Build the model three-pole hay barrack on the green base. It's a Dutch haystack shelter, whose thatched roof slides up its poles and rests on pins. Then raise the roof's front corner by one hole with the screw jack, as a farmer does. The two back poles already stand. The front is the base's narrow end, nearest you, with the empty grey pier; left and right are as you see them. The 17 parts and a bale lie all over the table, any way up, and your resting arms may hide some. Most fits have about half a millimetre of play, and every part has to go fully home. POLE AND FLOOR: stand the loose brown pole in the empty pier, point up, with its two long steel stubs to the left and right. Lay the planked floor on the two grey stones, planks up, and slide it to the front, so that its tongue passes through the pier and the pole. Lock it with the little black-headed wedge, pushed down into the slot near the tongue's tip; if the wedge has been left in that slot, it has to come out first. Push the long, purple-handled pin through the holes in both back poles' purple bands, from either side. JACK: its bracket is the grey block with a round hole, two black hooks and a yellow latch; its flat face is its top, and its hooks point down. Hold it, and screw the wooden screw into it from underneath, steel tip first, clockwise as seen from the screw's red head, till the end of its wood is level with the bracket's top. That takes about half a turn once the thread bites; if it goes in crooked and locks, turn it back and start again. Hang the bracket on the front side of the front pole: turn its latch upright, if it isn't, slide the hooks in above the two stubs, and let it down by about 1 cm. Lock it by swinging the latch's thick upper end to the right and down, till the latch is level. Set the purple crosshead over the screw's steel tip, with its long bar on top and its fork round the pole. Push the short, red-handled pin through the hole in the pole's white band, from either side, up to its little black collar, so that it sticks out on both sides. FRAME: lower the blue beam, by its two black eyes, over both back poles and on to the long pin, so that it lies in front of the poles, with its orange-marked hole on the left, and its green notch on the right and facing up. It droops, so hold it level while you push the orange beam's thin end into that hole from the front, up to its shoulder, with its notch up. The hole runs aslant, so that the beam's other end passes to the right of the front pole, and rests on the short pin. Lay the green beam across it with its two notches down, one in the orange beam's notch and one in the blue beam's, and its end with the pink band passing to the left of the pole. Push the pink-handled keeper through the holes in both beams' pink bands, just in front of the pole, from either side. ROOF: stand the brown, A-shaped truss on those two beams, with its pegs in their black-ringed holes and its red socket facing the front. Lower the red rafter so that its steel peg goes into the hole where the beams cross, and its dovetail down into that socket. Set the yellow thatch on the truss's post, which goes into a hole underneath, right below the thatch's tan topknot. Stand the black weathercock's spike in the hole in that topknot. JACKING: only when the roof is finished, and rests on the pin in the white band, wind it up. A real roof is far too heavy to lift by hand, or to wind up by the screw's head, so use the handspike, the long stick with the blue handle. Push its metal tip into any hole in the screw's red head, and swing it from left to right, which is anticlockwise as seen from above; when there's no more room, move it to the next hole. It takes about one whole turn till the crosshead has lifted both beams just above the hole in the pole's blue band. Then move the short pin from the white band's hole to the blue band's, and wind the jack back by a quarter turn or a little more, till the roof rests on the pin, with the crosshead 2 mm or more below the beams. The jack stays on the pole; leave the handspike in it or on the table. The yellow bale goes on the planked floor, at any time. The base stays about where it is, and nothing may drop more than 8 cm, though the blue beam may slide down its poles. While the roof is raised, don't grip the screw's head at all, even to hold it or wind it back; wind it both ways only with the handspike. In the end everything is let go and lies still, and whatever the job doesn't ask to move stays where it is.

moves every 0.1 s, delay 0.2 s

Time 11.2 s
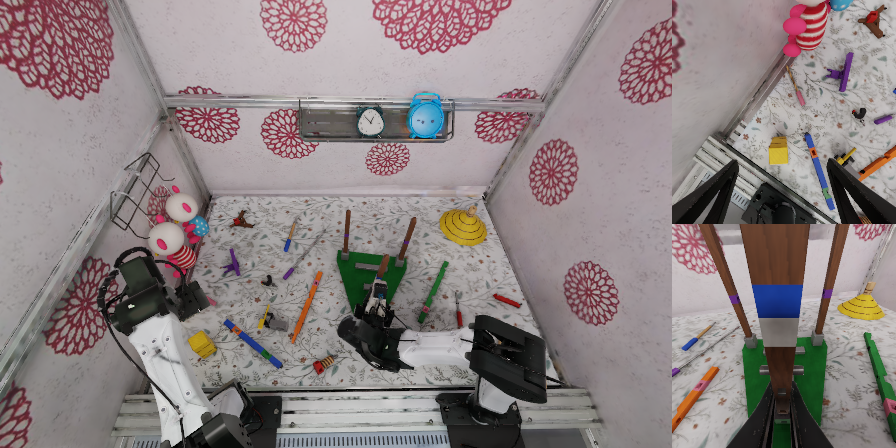C552 R530699350513524596599507485014 L407677323474590535580500560092

hold
R500500501500501500490
R500502501500501499490
R500502501
R501504501
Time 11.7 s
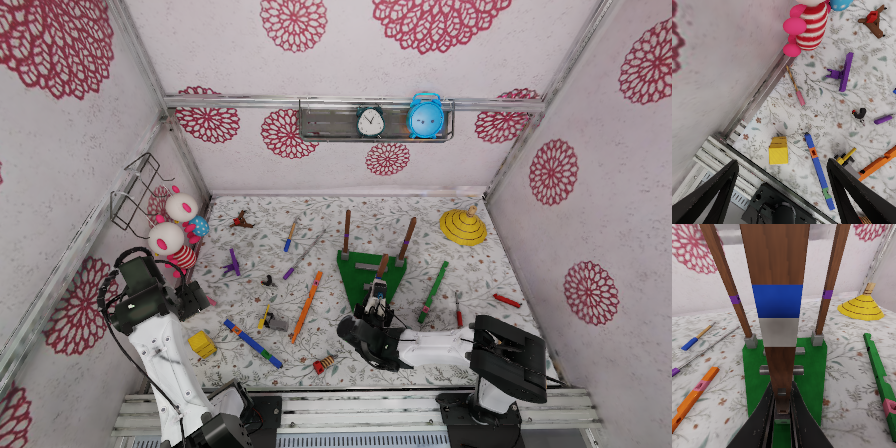C552 R529699350513524596599506485014 L407677323474590535580500560092

R501504501
R501504500
R501504500
R501504501
R500503501
R500502500
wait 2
